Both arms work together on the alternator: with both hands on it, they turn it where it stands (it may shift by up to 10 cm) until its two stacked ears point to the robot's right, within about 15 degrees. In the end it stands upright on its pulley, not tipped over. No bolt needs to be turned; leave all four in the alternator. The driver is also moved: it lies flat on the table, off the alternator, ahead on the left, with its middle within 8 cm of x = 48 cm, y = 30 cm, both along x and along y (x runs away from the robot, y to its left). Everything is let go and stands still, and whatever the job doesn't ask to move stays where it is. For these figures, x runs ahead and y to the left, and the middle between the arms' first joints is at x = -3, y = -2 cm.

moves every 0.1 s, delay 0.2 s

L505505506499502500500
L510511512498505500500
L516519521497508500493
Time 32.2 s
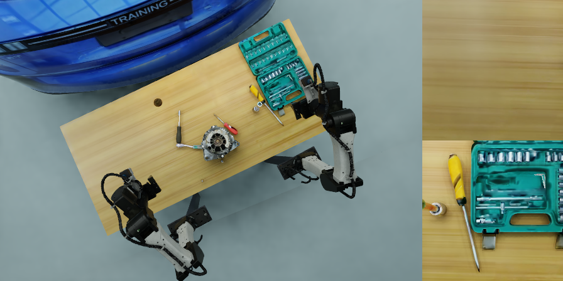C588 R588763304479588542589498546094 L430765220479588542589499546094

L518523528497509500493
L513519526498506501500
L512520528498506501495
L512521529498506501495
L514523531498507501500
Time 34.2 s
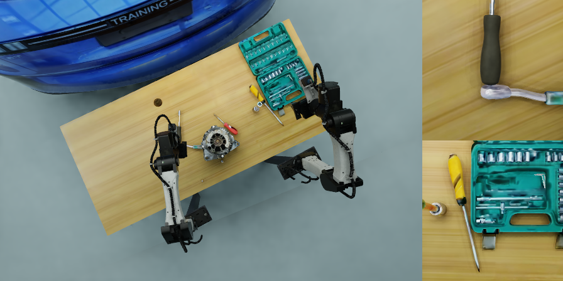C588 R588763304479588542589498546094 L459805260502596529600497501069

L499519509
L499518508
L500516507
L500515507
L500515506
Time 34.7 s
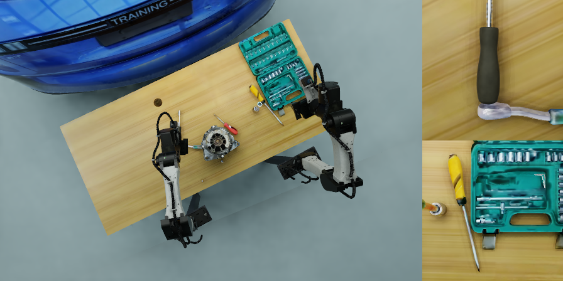C588 R588763304479588542589498546094 L459810262502595530600498501068

L500515505
L501514504
L501512503
L501509503
L500508502
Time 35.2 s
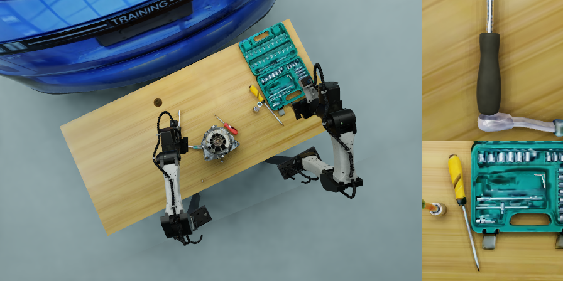C588 R588763304479588542589498546094 L459813264502595531600498501068

L500507501
L500507501
L500507501
L500507501
L500507500
L500507500
L500506500
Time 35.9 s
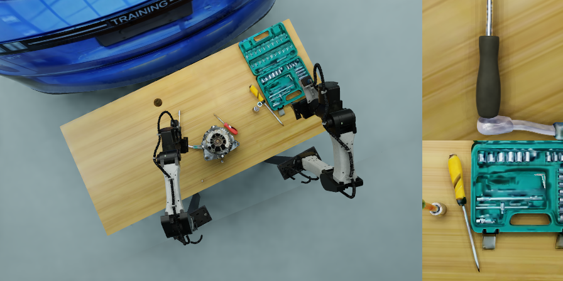C588 R588763304479588542589498546094 L459814264502595531600498500068

L500505500
L500505500
L501504500
L500503500
hold
hold
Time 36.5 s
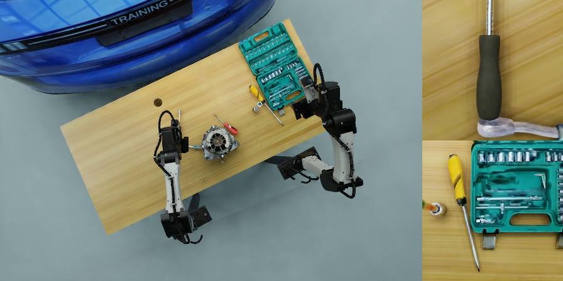C588 R588763304479588542589498546094 L460815264501595530600499500068

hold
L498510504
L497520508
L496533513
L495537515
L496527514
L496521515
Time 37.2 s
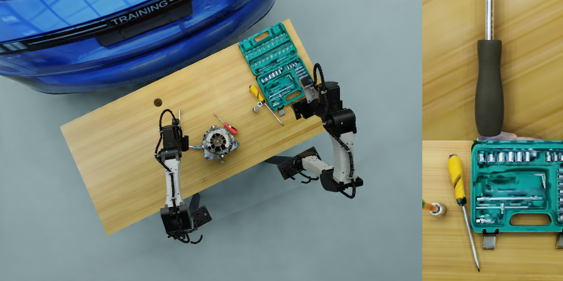C588 R588763304479588542589498546094 L459825266502596527600499499068

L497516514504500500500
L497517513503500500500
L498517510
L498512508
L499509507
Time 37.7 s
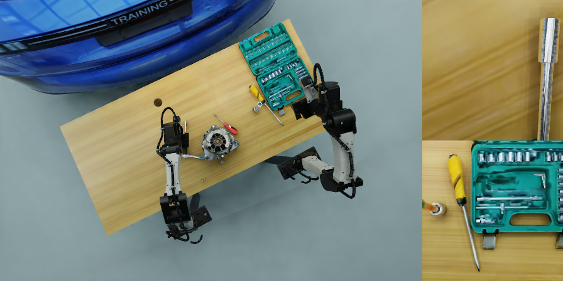C588 R588763304479588542589498546094 L459834270501596528600499499068

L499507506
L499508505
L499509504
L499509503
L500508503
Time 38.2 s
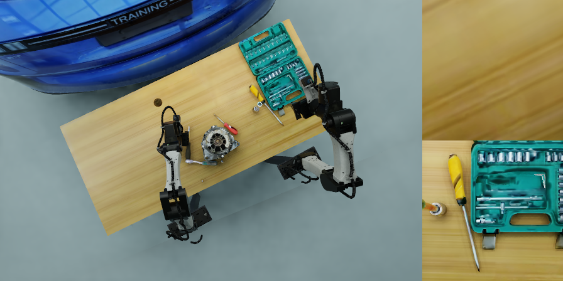C588 R588763304479588542589498546094 L458837272501596529600499499068

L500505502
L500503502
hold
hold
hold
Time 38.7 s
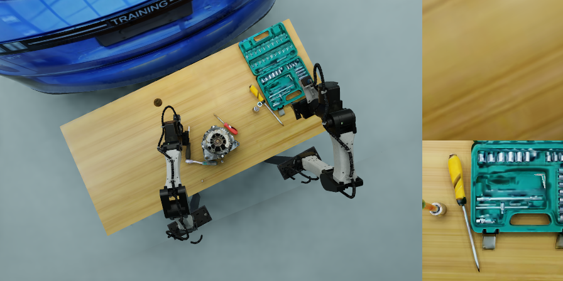C588 R588763304479588542589498546094 L458839273501595530600499499068

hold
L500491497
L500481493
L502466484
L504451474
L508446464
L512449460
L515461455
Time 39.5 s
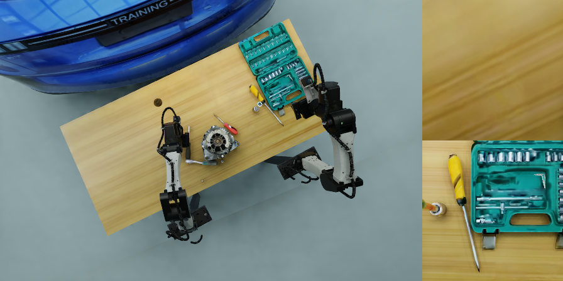C588 R588763304479588542589498546094 L459832268501595530600499499068

L517472453
L516477454
L514478458
L510479467
L508481472
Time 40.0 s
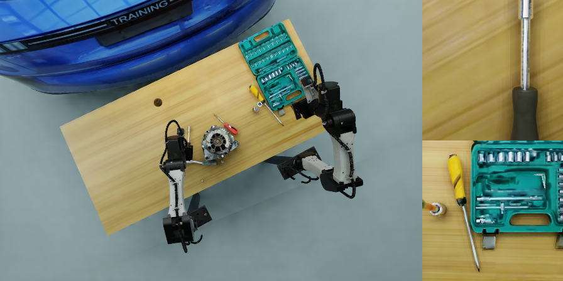C588 R588763304479588542589498546094 L465822253502595530600499496068

L507484475
L506486476
L505486479
L504486482
L504487483
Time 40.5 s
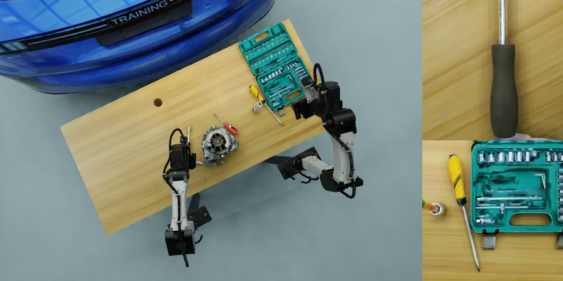C588 R588763304479588542589498546094 L468819246502595530600499496068

L503488484
L503488484
L503488484
L502489486
L501490489
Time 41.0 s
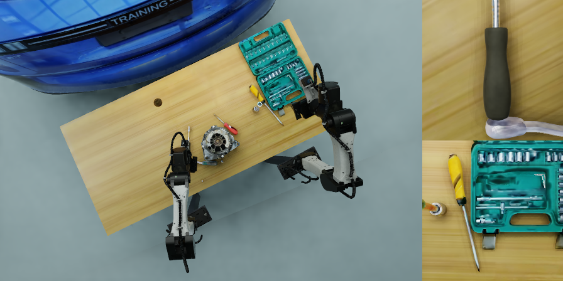C588 R588763304479588542589498546094 L470818242502595530600499496068

L500491491
L500492492
L500492492
L500492492
L500492492
L500492492
L500492493
L500495495
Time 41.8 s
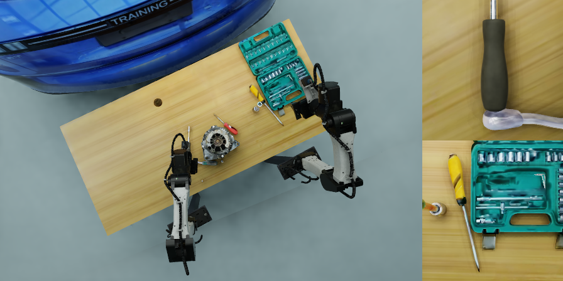C588 R588763304479588542589498546094 L470817241502595530600499497068

L500499497
hold
hold
hold
L500510503500501500500
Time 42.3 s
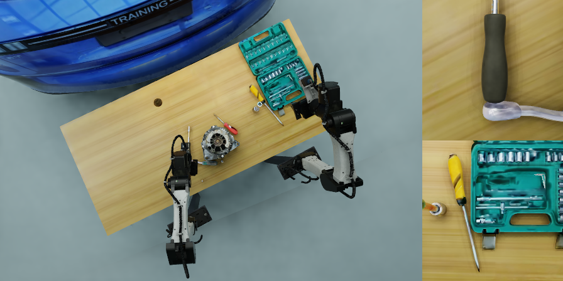C588 R588763304479588542589498546094 L470815240501595530600499499068

L500520506
L500532512
L500538520
L500531521503502500500
L500525522504502500500
L500520523506502500500
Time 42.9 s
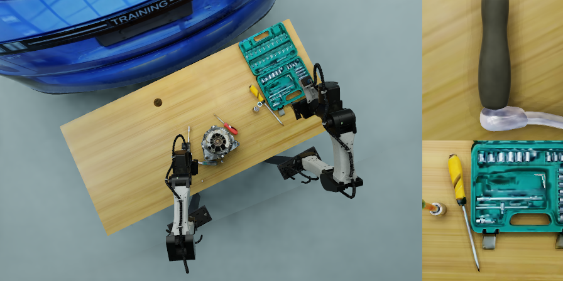C588 R588763304479588542589498546094 L470827239502597525600499499068

L500521521505502500500
L500521517504501500500
L501516516503501500500
L501513515504502500500
L501512514503502500500
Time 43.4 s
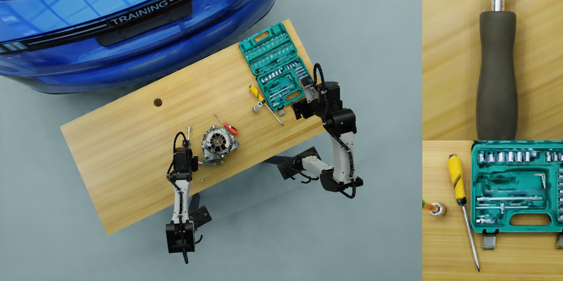C588 R588763304479588542589498546094 L470833243502596527600499499068

L500513512503501500500
L500514512
L500514511
L500512510
L501509509
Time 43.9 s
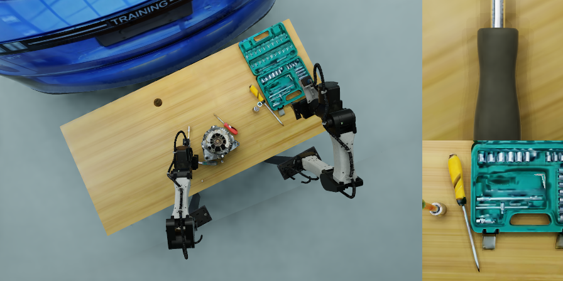C588 R588763304479588542589498546094 L470836245502596528600499498068

L501507508
L501506507
L500506506
L500507506
L500507506
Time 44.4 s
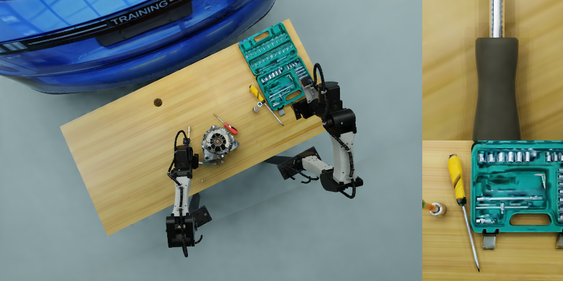C588 R588763304479588542589498546094 L470837245502596529600499498068

L500507506
L500506506
L500506506
L500505505
L500503505
L500503504
L500503504
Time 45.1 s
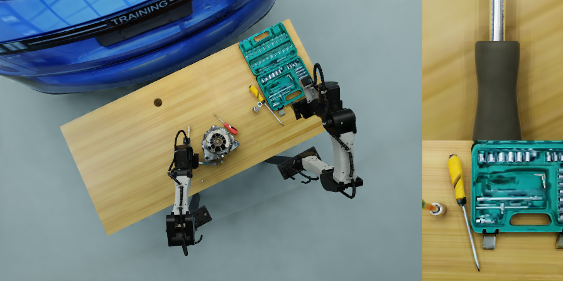C588 R588763304479588542589498546094 L470838246502596529600499498068

L500503504
L500503504
L500503504
L500503504
L500503503
L500501503
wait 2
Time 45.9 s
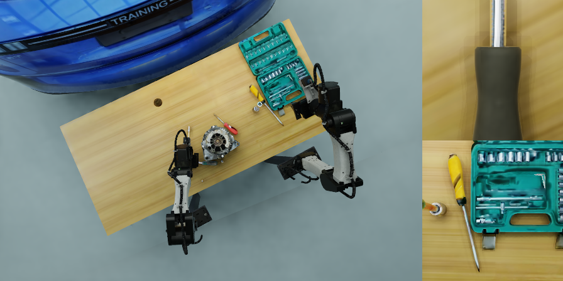C588 R588763304479588542589498546094 L470839247502595530600499498068

hold
L500500501500501500460
L500500501500501500460
L500500501500501500460
L500499501500501500470
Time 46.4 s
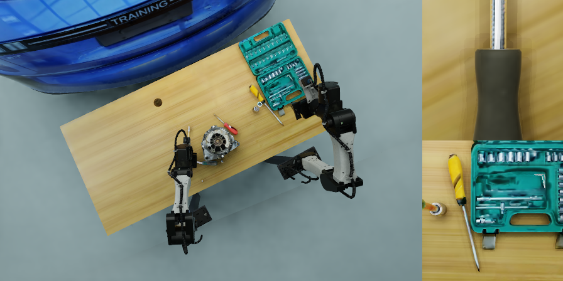C588 R588763304479588542589498546094 L470839247502595530600499498030

L500499501500501500472
L500499501500501500473
L500499501500501500473
L496494494
L491489487
L480479477
L468469469
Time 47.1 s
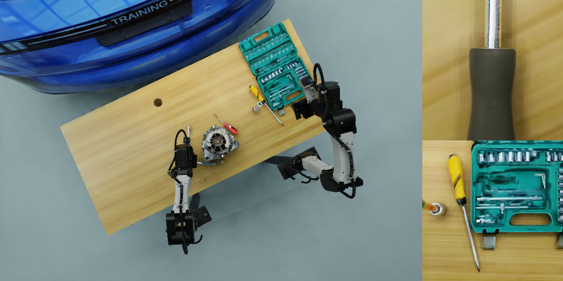C588 R588763304479588542589498546094 L470839246502595530600499498028

L459457468
L458451472502501499490
L462458481501502498490
L466462494501503497490
L468466504503504497490
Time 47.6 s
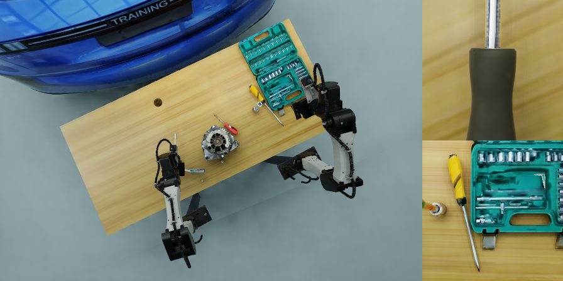C588 R588763304479588542589498546094 L451828235497596528600502503028

L468472510503503496490
L468481513501502496490
L468485516501501496490
L481486512502501496490
L480486515503500496490
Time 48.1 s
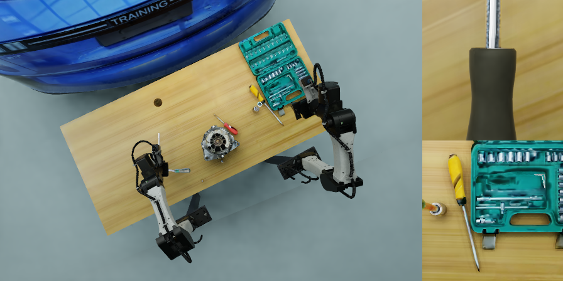C588 R588763304479588542589498546094 L435821238497596527600502504028

L478486518503500496490
L469487524503499496490
L477488518503499497490
L478488517503498497490
L478488519503498497490
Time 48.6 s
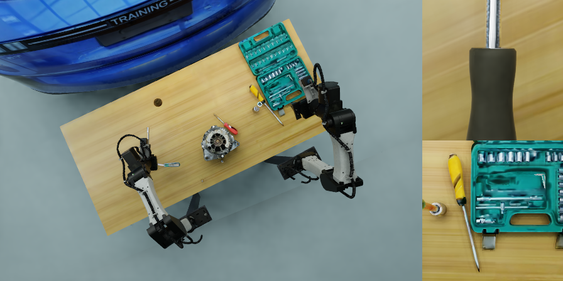C588 R588763304479588542589498546094 L422821245496596527600502507028

L469488525503497497490
L477489518504498497490
L478491516503498496490
L478492517503498496490
L472492523503498497490
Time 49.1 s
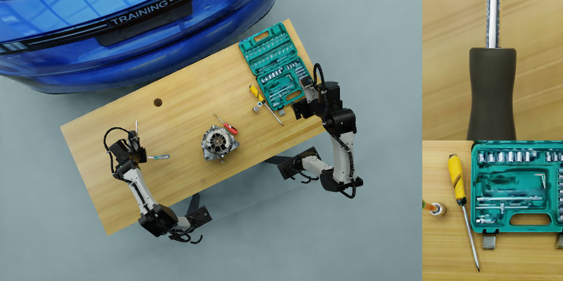C588 R588763304479588542589498546094 L412821251495596527599502510028

L470499523503497497490
L472505520503497496490
L474509518502497496490
L484516511502498496490
L494517506503499496490
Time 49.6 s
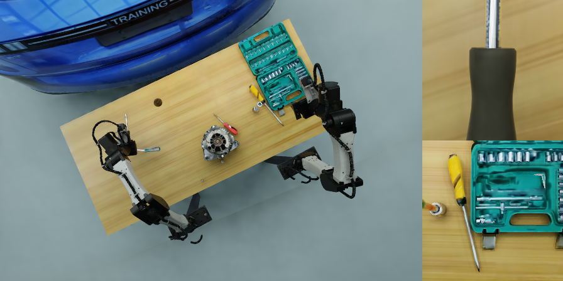C588 R588763304479588542589498546094 L398825260494596527599502514028

L500515503504499497490
L500514505505500498490
L499510506505500498490
L499508507505500498490
L499507506505500498490
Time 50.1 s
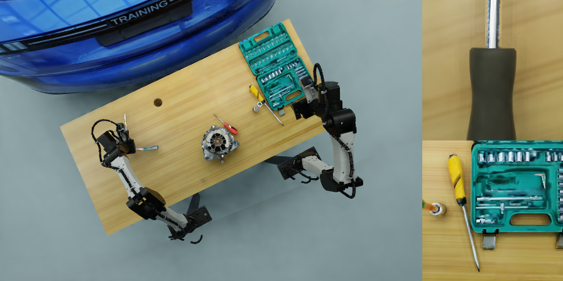C588 R588763304479588542589498546094 L397834260495597525599501515028

L500507505505500498490
L501508504504500497490
L501507504504500497490
L501507504504500497490
L501506504504500498490
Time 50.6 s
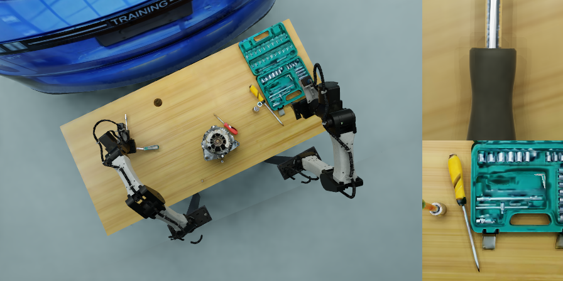C588 R588763304479588542589498546094 L397837261495596526599501515028

L501503504504500498490
L501501504504500498490
L501501503503499498490
L501501503503499498490
L500500502503499498490
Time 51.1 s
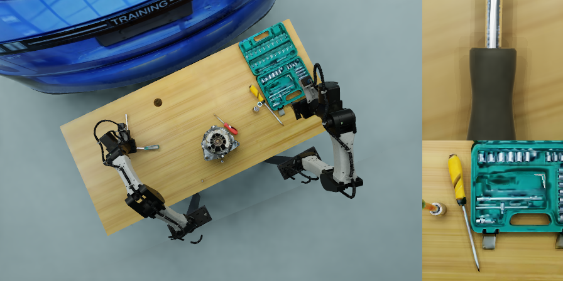C588 R588763304479588542589498546094 L397839261495596527599501514028

L500500502503499498490
L500500502503499498490
L500500502503499498490
L500500502503499498490
L500500502503499498490
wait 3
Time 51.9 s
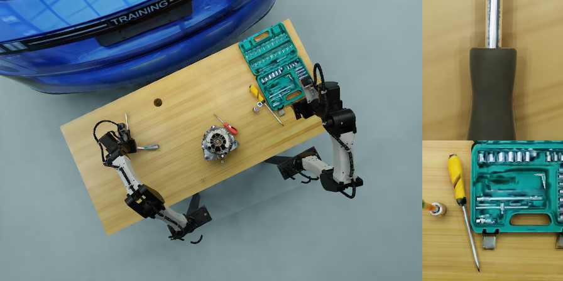C588 R588763304479588542589498546094 L397839262496596529599499515028

hold
L501499500500500499521
L501499500500500500521
L501499500500500500518
hold
L502500498
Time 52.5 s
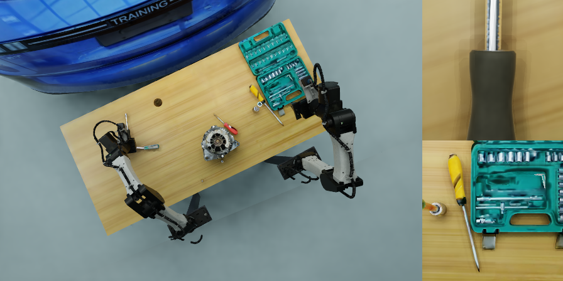C588 R588763304479588542589498546094 L396839262496595530599499514047

L502500498
R493501496 L502490496500500499500
R486502492499499501500 L502479494501501499500
R477503487499499501492 L503465492502502499500
R474503484499500502492 L503451489503502499500
R476501485 L503442490504503500500
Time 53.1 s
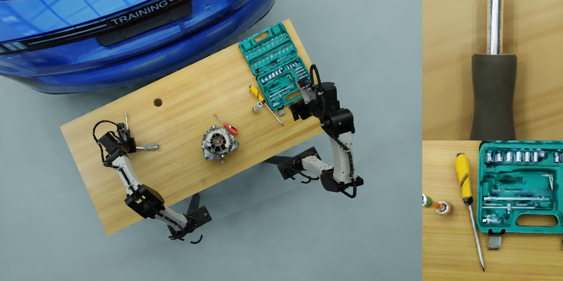C588 R583764302477589540587500550091 L396839262497595531599498515047

R478499485501503502494 L509436490506505501500
R477498486501503502494 L515436490507507501500
R475499485501503503500 L521438488508508500500
R484499491502504502500 L519455488505507499500
R484499492502505502494 L527466484505507498505
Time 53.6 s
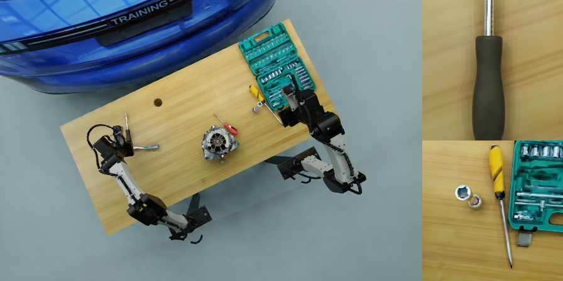C588 R571766294474590535584503554081 L398821259498592538599497512047

R481498491502505502494 L535474482506507498505
R474499488502503503500 L542472479508508498500
R481499493502504503500 L530468490509507501500
R481500495501505502494 L528464496512508503500
R478502494501504502494 L532469496513509503500
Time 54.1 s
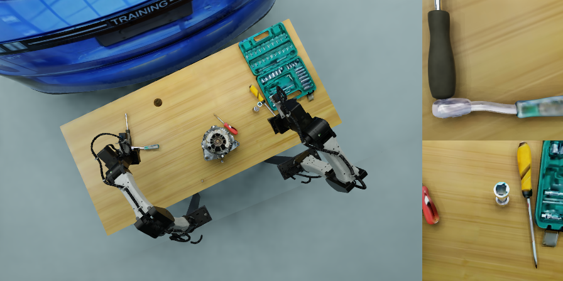C588 R562767287472590533583505556076 L410813251505590543599492507052

R471503491500502502500 L541474490513510501500
R477502496501503502500 L533475496511509502500
R477501497501504502494 L533473499512509503508
R475500495502504503494 L535475498513509503508
R470500491501503503500 L544478492513510501500
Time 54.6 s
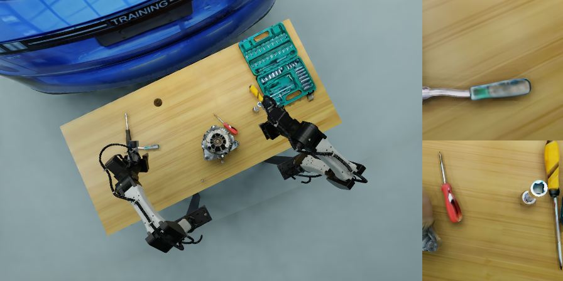C588 R554769282471590531582507556068 L421807248508585552600491500056

R476498496502503503500 L534478496512508502500
R476497497502504503493 L533477497513508502500
R473495496502504504493 L536479496513508502500
R467494492502502505500 L544481492513509501500
R474495496502503504500 L535480496512508501500
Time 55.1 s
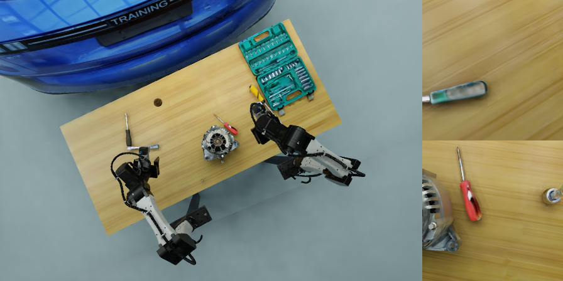C588 R544771276470591528581509558058 L435803243513579560599491491059

R474496496502503504494 L534479497512507501508
R472496495502503504494 L536482495512506500508
R467496492502502504500 L544483491513507499505
R473496495502502504500 L534483494511506499500
R473497496502503504494 L533481496512505499500
